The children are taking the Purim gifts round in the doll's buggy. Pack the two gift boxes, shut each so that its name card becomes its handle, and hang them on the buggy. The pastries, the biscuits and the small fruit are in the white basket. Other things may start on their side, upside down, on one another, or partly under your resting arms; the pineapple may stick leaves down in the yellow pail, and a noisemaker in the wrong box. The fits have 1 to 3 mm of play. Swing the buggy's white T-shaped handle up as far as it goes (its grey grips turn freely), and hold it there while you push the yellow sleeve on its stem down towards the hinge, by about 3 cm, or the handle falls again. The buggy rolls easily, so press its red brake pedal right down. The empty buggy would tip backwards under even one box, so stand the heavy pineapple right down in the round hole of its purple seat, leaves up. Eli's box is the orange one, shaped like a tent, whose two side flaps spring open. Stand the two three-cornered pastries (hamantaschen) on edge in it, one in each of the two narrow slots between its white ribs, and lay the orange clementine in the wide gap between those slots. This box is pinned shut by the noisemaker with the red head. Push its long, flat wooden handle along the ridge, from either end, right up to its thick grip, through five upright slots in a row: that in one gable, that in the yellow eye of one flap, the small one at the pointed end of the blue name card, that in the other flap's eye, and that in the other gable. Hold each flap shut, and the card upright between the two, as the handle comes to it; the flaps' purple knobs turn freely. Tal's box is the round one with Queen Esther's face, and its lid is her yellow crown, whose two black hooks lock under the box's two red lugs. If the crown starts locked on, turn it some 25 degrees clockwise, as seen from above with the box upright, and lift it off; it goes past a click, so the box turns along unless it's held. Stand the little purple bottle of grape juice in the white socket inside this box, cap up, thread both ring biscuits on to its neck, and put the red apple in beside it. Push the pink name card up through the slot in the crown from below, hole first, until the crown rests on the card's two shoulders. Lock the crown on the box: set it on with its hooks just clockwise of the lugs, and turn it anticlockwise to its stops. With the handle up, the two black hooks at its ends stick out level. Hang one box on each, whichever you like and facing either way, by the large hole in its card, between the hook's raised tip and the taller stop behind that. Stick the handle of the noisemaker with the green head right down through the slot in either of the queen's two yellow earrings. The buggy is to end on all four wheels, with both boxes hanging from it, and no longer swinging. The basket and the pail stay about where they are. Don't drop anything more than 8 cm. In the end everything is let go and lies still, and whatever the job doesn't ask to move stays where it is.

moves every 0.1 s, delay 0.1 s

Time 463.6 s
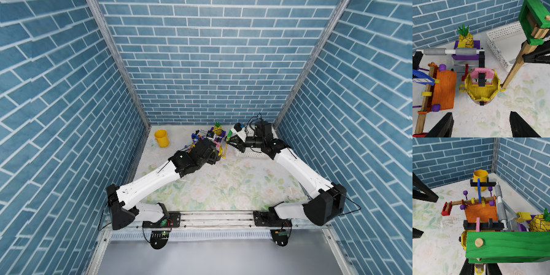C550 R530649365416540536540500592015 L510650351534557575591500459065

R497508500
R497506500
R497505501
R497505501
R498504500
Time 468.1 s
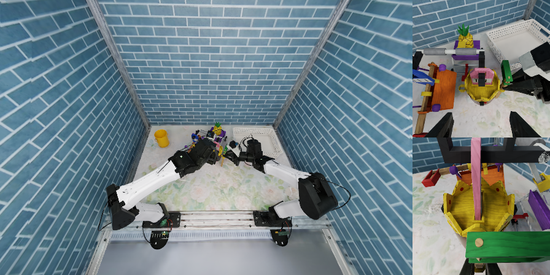C550 R529682365416540537540500592014 L510650351534557575591500459065

hold
R500500500500499500518
R500501500500499500518
R508499498500500500514
R516496495
R526490489
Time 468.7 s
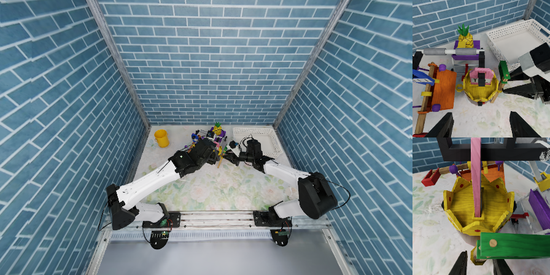C550 R530682365416540537540500592031 L510650351534557575591500459065

R532484485
R526484485
R521488484500496500500
R517494484498496499500
R518494485498497499500
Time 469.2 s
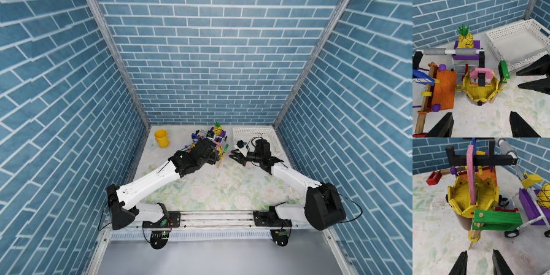C550 R539677363417539539542499591031 L510650351534557575591500459065

R515491485499497499500
R513490487500497500500
R509491490500497500500
R508491492501497500500
R507489492501497501500
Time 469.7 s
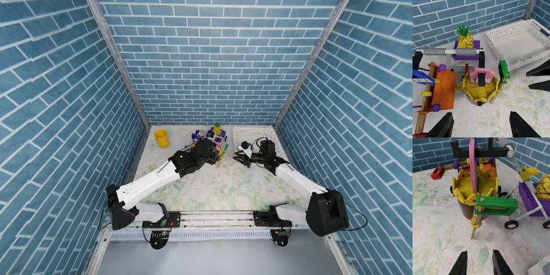C550 R544677360417541537542501591031 L510650351534557575591500459065

R508486493502498501500
R509484493503498501500
R507485494503498501500
R505486495503498501500
R503488496502497501500
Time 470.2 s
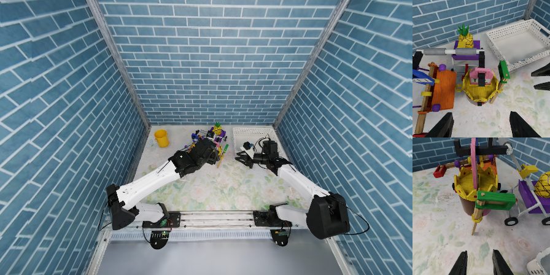C550 R547676358417542537542502591031 L510650351534557575591500459065

R502488497502498501500
R502488498502498501500
R502489498502498501500
R501490498502498501500
R501493498
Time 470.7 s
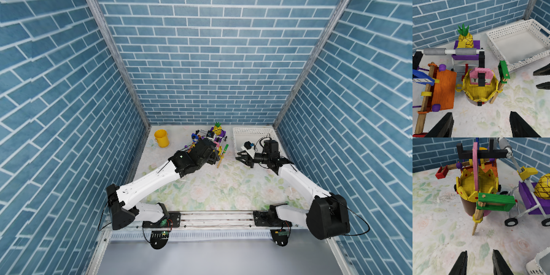C550 R547674358416541536540501591031 L510650351534557575591500459065

R500497498
hold
hold
hold
hold
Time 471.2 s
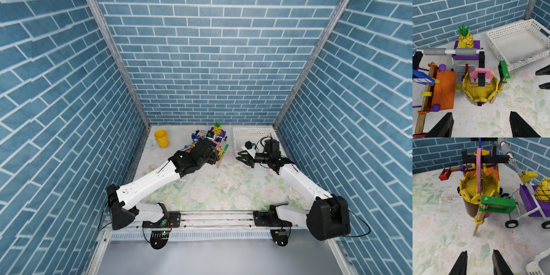C550 R547673357416540535539501592031 L510650351534557575591500459065

hold
hold
hold
hold
hold
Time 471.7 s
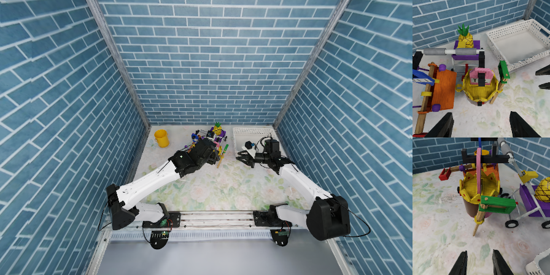C550 R547673357416540535539501592031 L510650351534557575591500459065

hold
hold
hold
hold
hold
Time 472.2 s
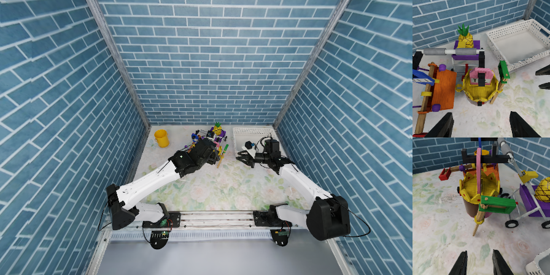C550 R547673357416540535539501592031 L510650351534557575591500459065

done
